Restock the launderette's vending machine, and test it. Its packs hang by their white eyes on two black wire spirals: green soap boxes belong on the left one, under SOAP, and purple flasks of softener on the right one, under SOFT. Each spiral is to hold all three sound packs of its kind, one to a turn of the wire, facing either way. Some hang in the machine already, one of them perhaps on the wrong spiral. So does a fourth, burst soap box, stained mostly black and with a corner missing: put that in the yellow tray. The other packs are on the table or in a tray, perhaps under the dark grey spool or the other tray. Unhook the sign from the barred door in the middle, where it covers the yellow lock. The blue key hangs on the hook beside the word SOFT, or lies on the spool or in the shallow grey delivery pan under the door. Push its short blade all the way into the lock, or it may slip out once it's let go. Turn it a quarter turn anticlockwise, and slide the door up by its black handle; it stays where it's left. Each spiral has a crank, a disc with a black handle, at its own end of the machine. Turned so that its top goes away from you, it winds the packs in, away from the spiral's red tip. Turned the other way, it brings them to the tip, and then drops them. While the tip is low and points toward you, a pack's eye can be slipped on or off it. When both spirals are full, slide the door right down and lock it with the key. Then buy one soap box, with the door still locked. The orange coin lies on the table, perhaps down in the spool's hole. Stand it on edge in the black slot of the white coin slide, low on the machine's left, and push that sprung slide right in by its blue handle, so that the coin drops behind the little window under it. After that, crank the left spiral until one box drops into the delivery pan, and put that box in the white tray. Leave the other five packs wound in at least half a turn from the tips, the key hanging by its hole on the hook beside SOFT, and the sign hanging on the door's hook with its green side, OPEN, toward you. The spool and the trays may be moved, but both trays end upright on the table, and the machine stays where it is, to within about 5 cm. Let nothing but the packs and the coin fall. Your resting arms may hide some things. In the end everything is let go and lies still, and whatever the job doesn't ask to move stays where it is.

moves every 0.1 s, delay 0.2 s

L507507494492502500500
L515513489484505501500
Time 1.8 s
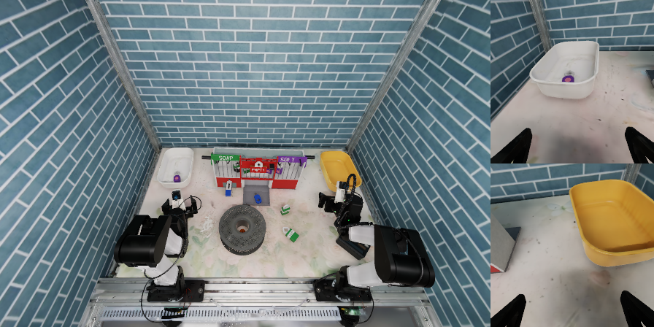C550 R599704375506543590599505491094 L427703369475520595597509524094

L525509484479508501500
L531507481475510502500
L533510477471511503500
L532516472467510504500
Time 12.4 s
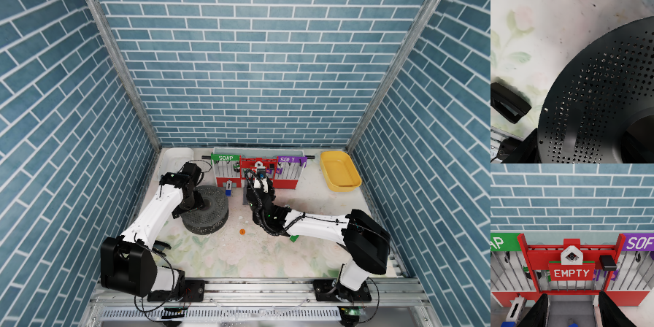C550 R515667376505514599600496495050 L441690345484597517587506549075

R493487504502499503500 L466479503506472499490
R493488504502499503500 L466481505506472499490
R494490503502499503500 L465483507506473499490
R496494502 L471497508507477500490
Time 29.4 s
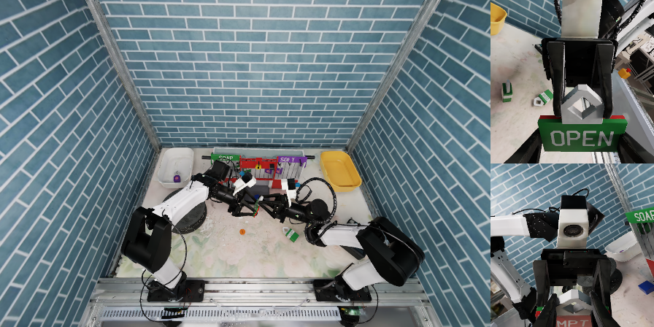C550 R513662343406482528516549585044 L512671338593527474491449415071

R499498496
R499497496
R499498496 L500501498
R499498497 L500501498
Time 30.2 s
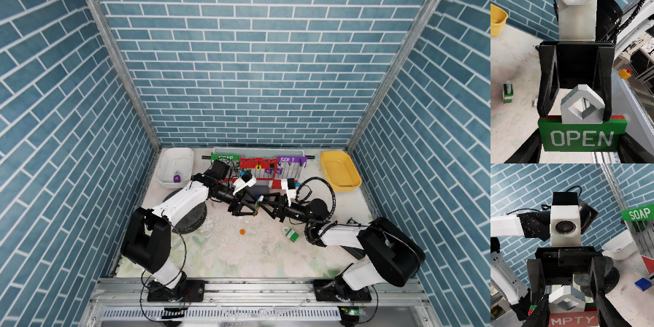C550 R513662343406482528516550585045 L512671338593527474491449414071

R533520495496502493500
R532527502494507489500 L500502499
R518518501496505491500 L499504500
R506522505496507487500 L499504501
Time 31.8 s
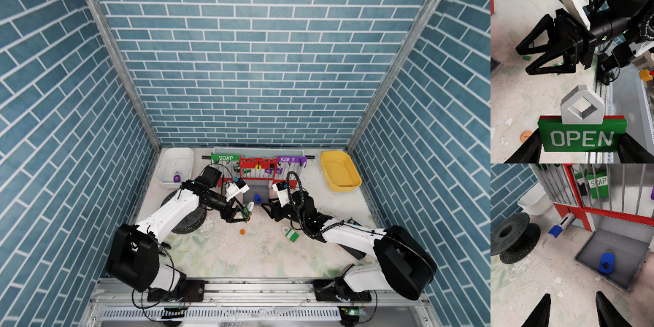C550 R521694358436548561577531556045 L501680335584554491528443423071

R501522528499518478500 L476530508493477525490
R500521528499518479500 L476530506493477525490
R500522526499518479500 L475529506493477525490
R496518523499515484500 L474528506493477525490
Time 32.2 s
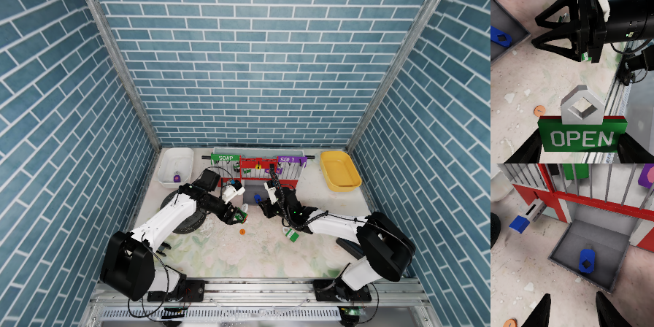C550 R520703365458563566589513544045 L495687336572569501553446434071

R493513521500514488500 L473527506493477525490
R495506515501510494500 L473527506493477525490
R497500510502508498500 L472527505494477525490
R499497506503505500500 L472527505494477526490
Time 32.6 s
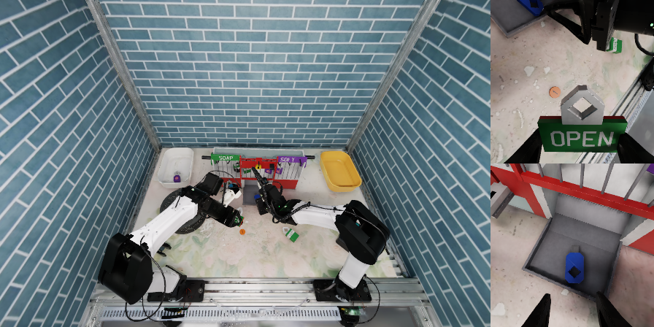C550 R518709371476570567594499534045 L490693335556583506573455449071

R498495506503504501500 L472529505493477526490
R496495506503504502500 L471530504493476526490
R495494506503503502500 L471529505493476526490
R494495505503503502500 L471527505494477526490
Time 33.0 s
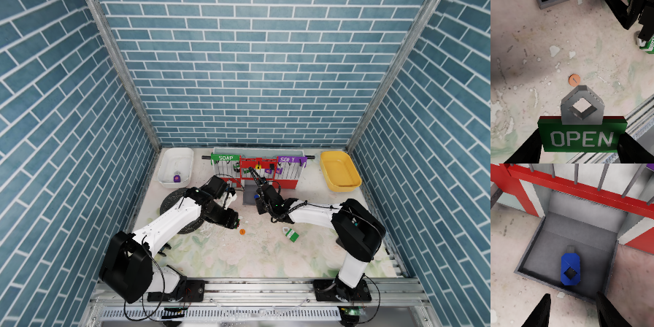C550 R519710371479571567595498532045 L485699334537592508588468465071

R495497504502502502500 L472526505494477526490
R497498503 L474527508496477525490
R498498503 L477527511498477524490
R498497503 L483529513501482518490
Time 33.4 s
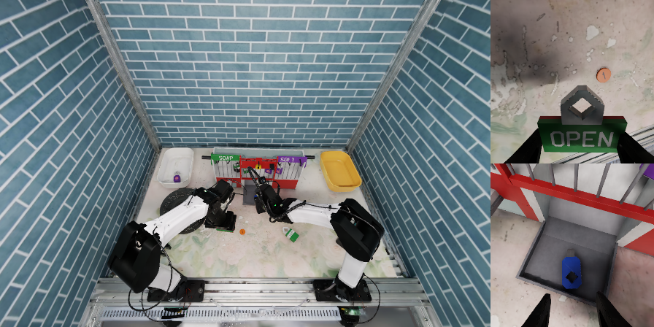C550 R518709372480570568595498530045 L479707333517598503597484483071

R498497502 L488529513502487513490
R499498501 L491527513504491509490
L491527510503493508490
L492524509503495507490
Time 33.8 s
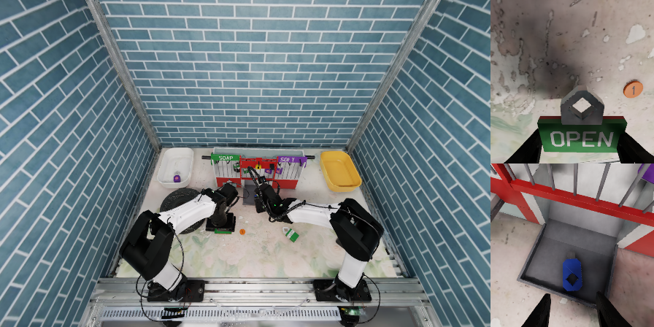C550 R518708373480569569596499529045 L478715334507600502600493495071

L492518509503496507490
L491515507503496507490
L490515505502497508490
L488516502501497509490
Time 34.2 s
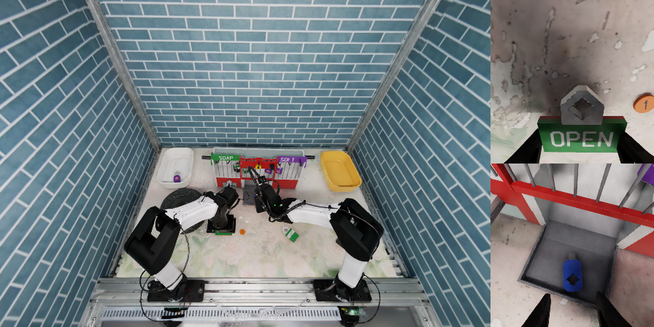C550 R518708373479569569596499529045 L478719335507600503600493497071

L488517501500497509490
L488516500500497509490
L488515501500497508490
L488513502500497508490
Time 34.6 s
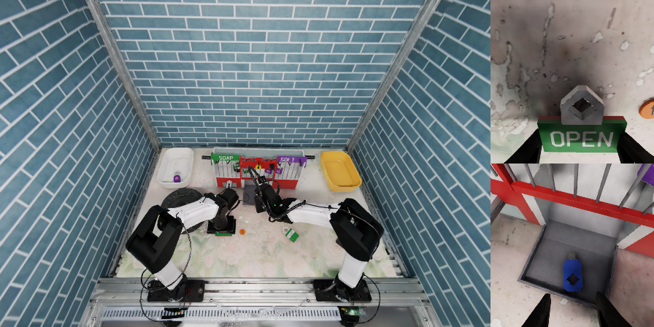C550 R518708373479569569596499529045 L477722334506600502600494497071

L489511503501497508490
L489509503501497508490
L489508503501497508490
L488508502501497508490
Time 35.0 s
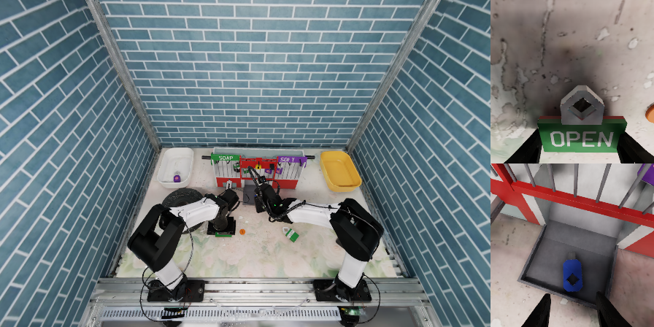C550 R518708373479569569596499529045 L477723334506600502600495497071

L488508503501497508490
L490507502501497507490
L493504502501498505490
L495502502501499503490
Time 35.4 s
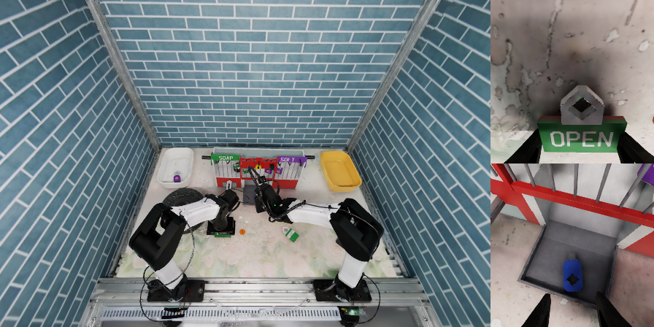C550 R518708373479569569596499529045 L476724334501600502600499499071

L497501501
L498501500
hold
hold
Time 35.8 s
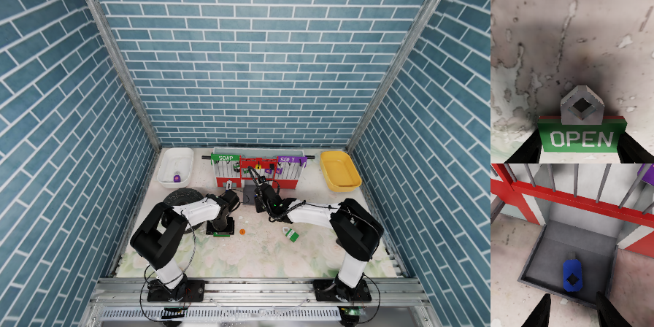C550 R518708373479569569596499529045 L475725335499600503600501500071

R497508505501499501500 L499501500500500500514
R494516511503498503500 L499501500500500500514
R492526515502498502500 L500501499500500500513
R494534517 L501501498
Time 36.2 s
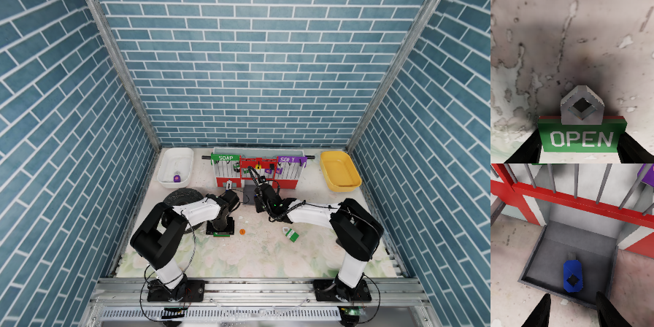C550 R516708374478568570595500530045 L474725335498600503600502500083

R497533517499499499500 L501501498
R496526519 L501501499
R494512516 L498487496498500501500
R495503511 L496472493496500502500
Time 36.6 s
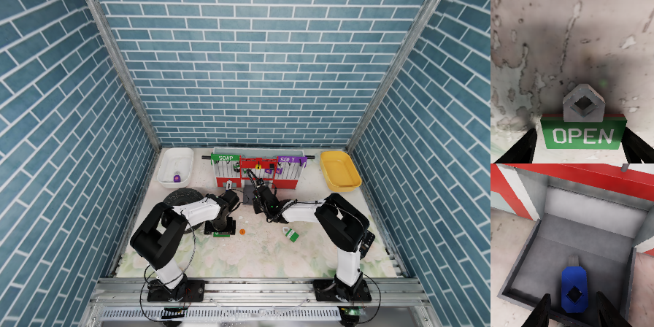C550 R516720378479569569595498530045 L474725335498600503600502500083

R497501506 L497472494497500502500
R498501504 L499462504504503500500
R498502504 L498456511509507500500
R499502504 L499459512510507500500
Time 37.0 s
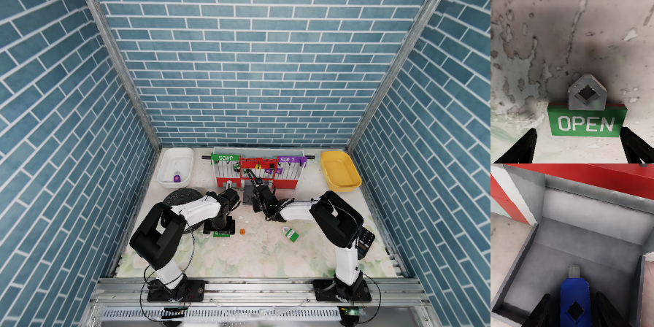C550 R515720379478568570595499531045 L473720334495600501600505500084

R499502503 L499465517514511501500
R500502502 L497474519516515502500
L495477522519519503460
L495477525521521503460
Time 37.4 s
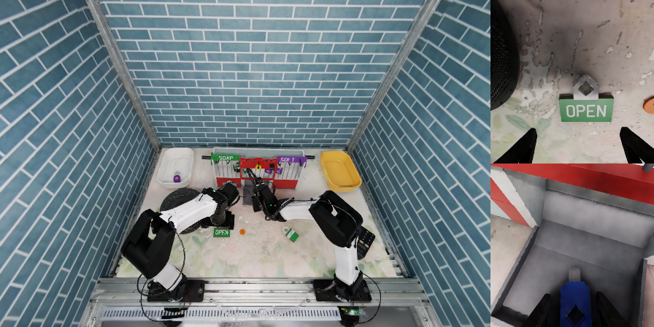C550 R515721380477568570595500531045 L472712338494599512599507493084

R499500500500500499460 L495478526522521503466
R500500500500500499460 L497477528523522503487
R500500500500500499474 L497476529523522503493
R501501499500500499474 L498475530524522503500
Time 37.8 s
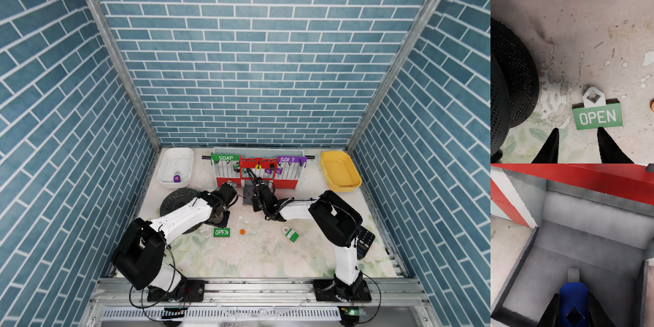C550 R514720381477568570595500532027 L469709343493595530596514476032

R501501498499500499474 L497474531525522503500
R501501499 L497473532525521502500
R501501499 L498471533526522502500
R501501499 L500469534526522502500
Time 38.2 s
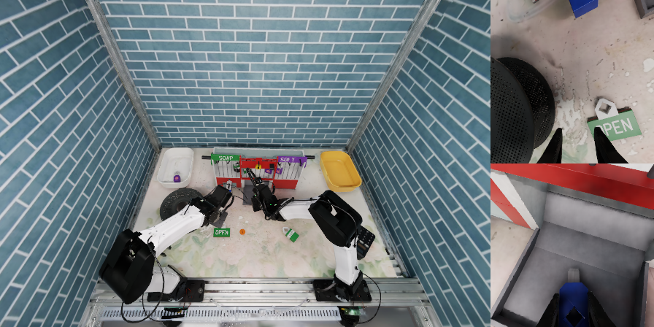C550 R514720381477568570595500532027 L467706348497589546589524460032

R501501499 L503472528522517501500
L505471527521516500500
L505471526520516500500
L504472524520515499500
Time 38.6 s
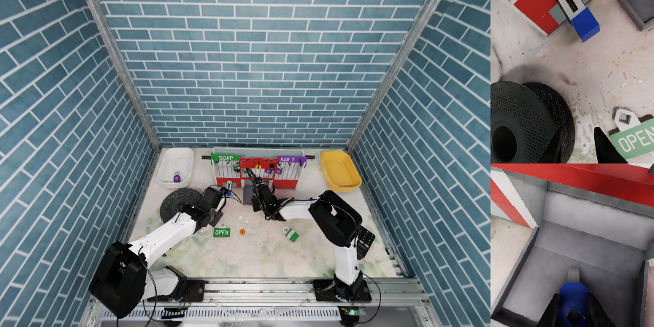C550 R514721380477568570595499532027 L464703354502581559580534450032

L507473520517513497500
L509473519516512497500
L509472519516512496500
L508472519517512497500
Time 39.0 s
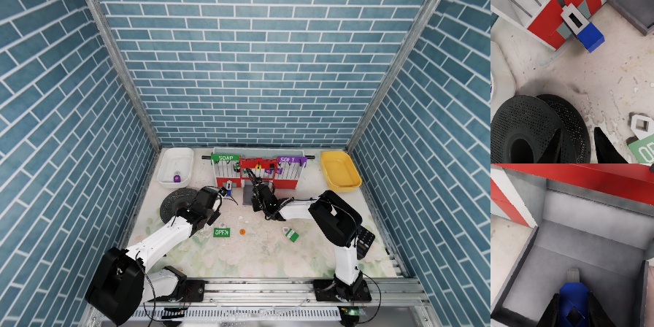C550 R514721380477568569595499532027 L463702357506575566573541446032

L507472518517513497500
L509471518517512496500
L509472516515510496500
L511473514513508495500
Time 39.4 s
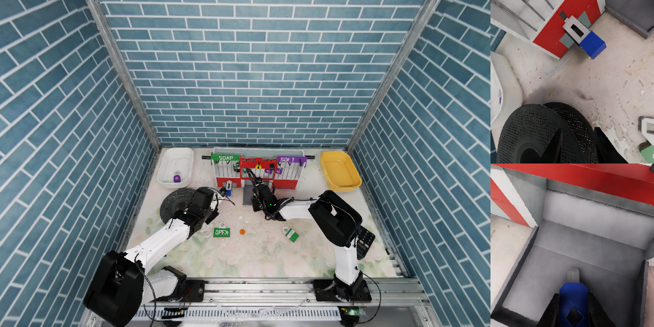C550 R514721380477568569595499532027 L462701360510571570568546443032

L510474512511506495500
L509475511510505495500
L508476510510504495500
L508476510510503494500
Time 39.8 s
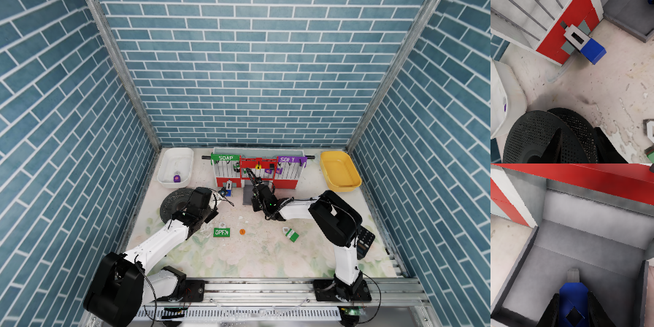C550 R514721380477568569595499532027 L462700360512569571566548442032

L507478509509503495500
L505485507506502496500
L503493505503501498500
L502497503
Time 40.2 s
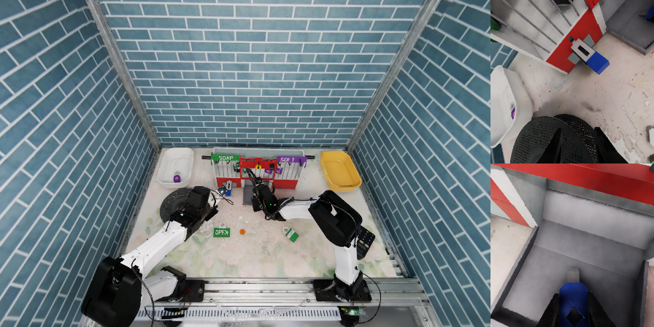C550 R514721380477568569595499532027 L464695363517563576567550444032

L501498501
hold
hold
hold
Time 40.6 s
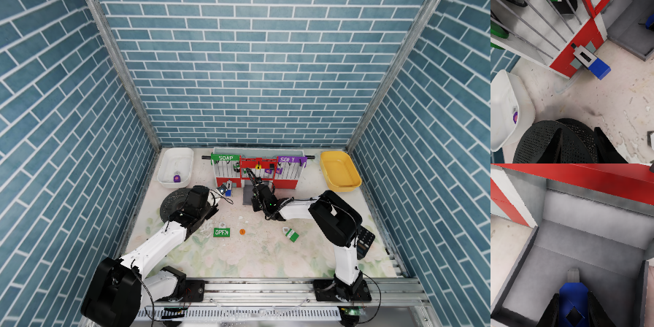C550 R514721380477568569595499532027 L464694363518562577567550444032

L498495506505505502500
L496491511511511504500
L494488516516516505500
L495488515519520506500
L498486515521522507500
L501483516522524507500
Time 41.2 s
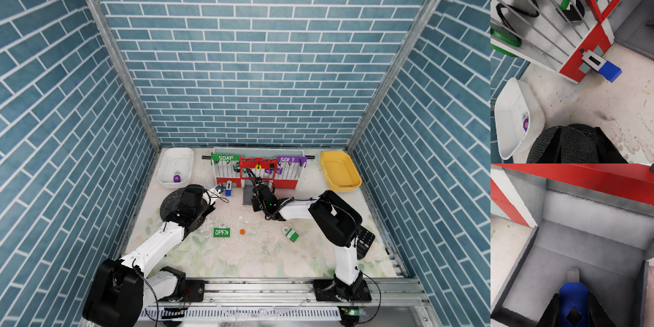C550 R514721380477568569595499532027 L460692368523554581560558445032

L503483516522525507500
L503486515522525508500
L503488513521525508500
L504488512522525508500
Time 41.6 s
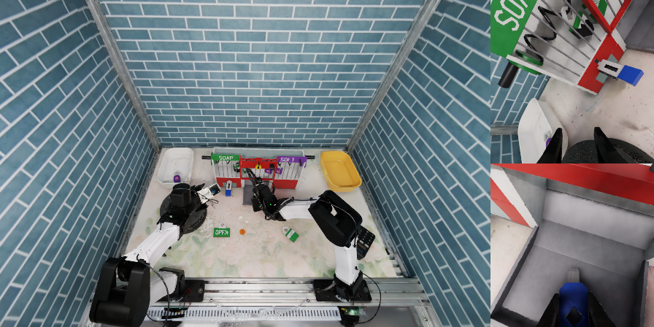C550 R514721380477568569595499532027 L457687374535539585546572448032

L504487511522525507500
L504486511522525507500
L503484511522525507500
L503480513523525507500
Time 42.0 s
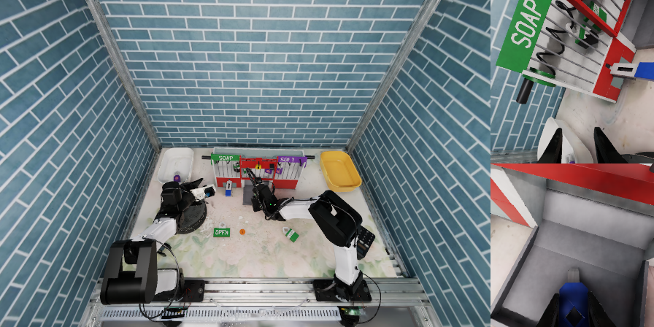C550 R514721380477568569595499532027 L455686379549527583531583454032

L502478514524525507500
L502480512523524507500
L501483510522524507500
L501485509521524507500
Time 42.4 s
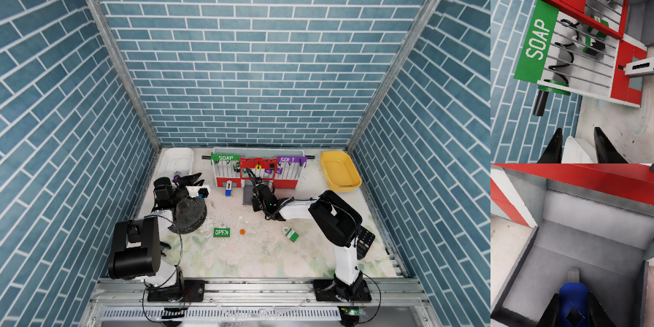C550 R514721380477568569595499532027 L453682385564514576518593467032

L500487510520524507500
L499489509520523506500
L498492509518522506500
L497495509517521506500
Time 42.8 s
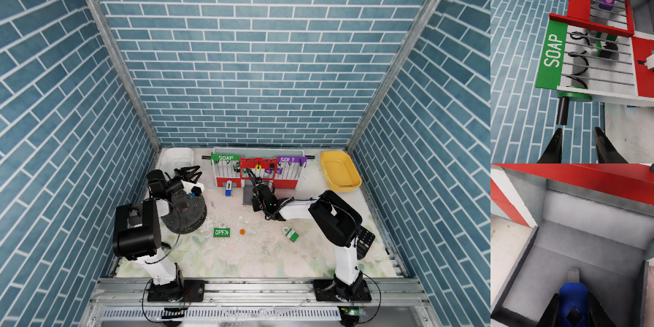C550 R514721380477568569595499532027 L451676391577504563507599486032

L498497516512517504500
L500501519508513503500
L501505520503510501500
L501508515499507500500
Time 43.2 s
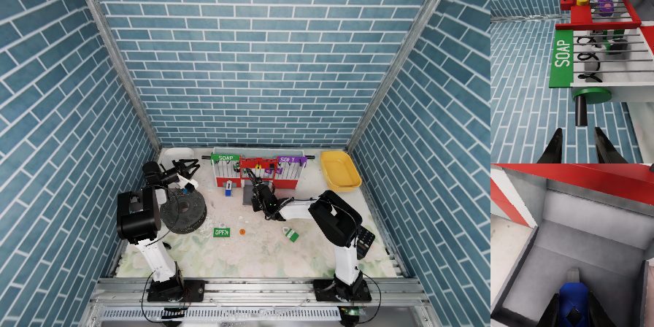C550 R514721380477568569595499532027 L450672397587498550500600505032

L503509514496505499500
L504511512494503498500
L504512513493502498500
L504514512492501498500
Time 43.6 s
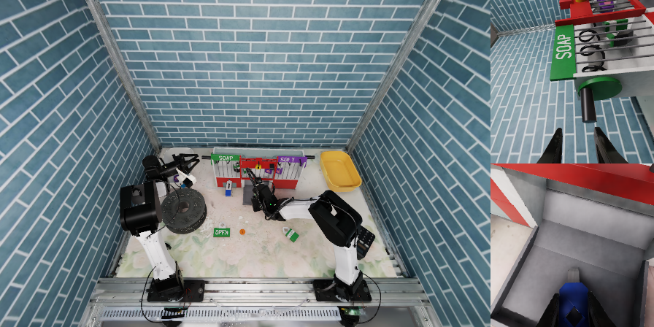C550 R514721380477568569595499532027 L449670402589497545498599511032

L505515512491501497500
L505515512491501497500
L504516513491501497500
L504516511491500497500
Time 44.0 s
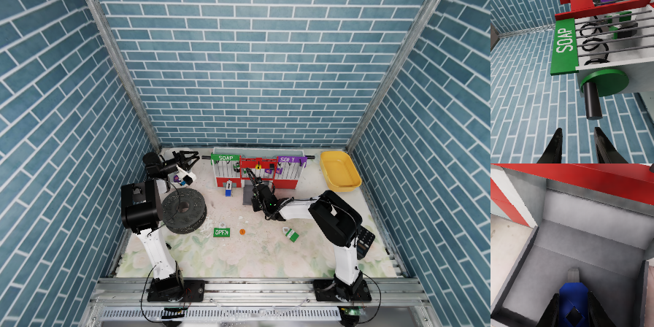C550 R514721380477568569595499532027 L449670405590497544497599513032

L504515508490500497500
L504516506490500497500
L503516506490500497500
L503515505491499497500
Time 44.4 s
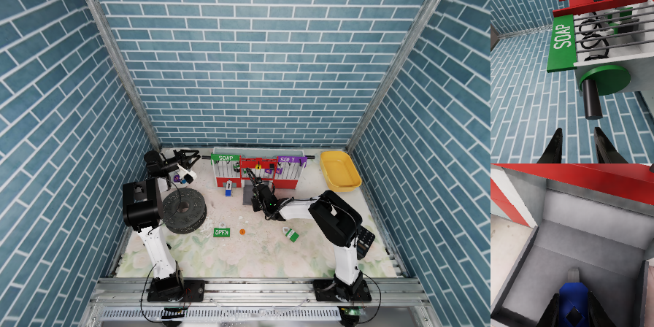C550 R514721380477568569595499532027 L450670406590497544497599513032

L503515505491499497500
L502516505491499497500
L502515505491499497500
L500510504493499498500
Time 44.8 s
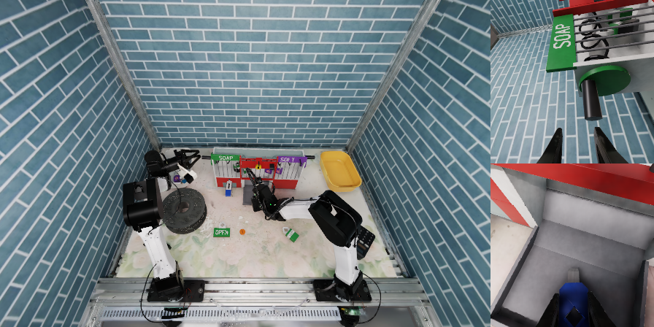C550 R514721380477568569595499532027 L450672407590497543498600509032

L500504502496499499500
hold
L500498500
L500497499
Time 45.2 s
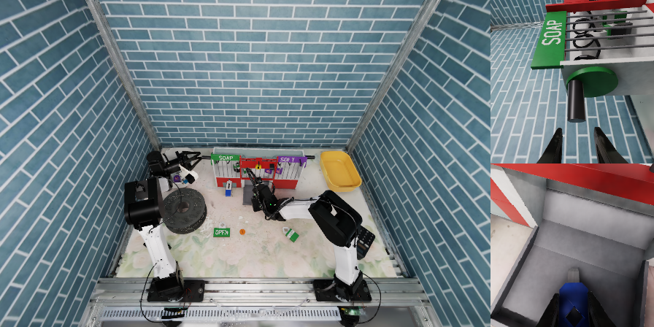C550 R514721380477568569595499532027 L450674407589499545500600503032

L500496499
L500496499
L500497499
L500497499
L500497499
L500497499
L500497499
L500497499
L500497499
L500497499
L500497499
L500497499
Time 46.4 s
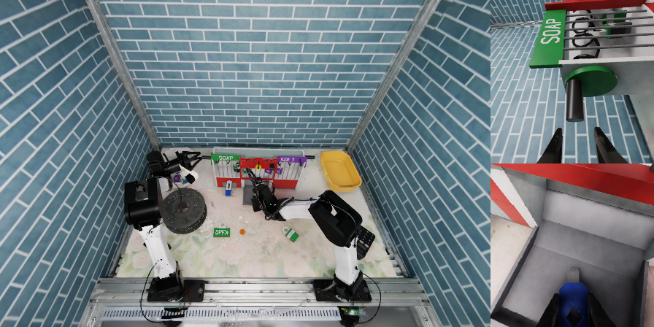C550 R514721380478568569595499532027 L450675408589499545500600503032

L500497499
R505492493499501499490 L500497499
R510484486498501497490 L500497499
R512467475498501497490 L500497500
R513452467499501497490 L500498500
R506443460499500500490 L500498500
R502441459499500503490
R503458471497502509490
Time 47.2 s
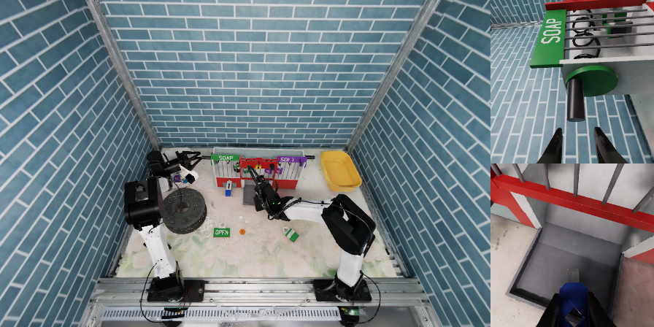C550 R516706374478568570595498532027 L450674408589498545500600504032

R504473483495504515490
R502485493494505521490
R499491497494504525490
R496489501495504528490
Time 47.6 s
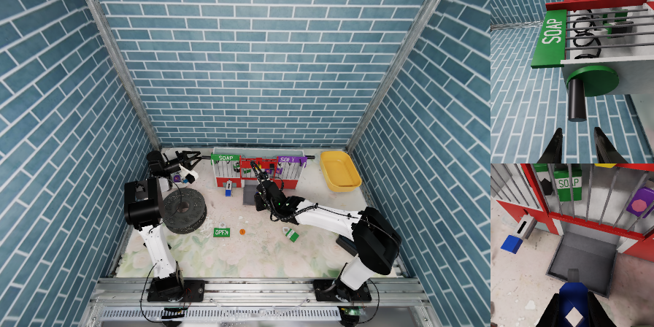C550 R515693368470565570595510531027 L450674408589498545500600504032

R491480504497503531490
R489474505499503533490
R490473505499503533490
R491473504499503533490
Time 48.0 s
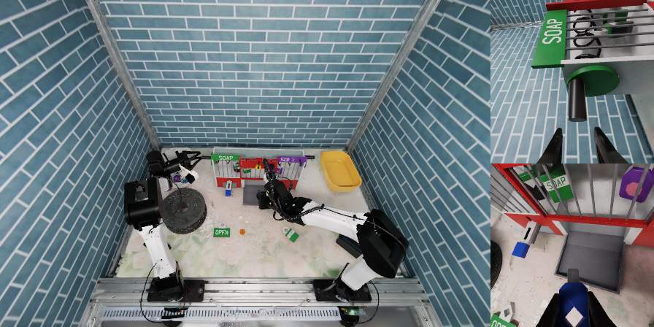C550 R516692368458561568590536523027 L450674408589498545500600504032

R491473504499502532490
R491473504500502532490
R492471505500502532490
R492470504501502533490
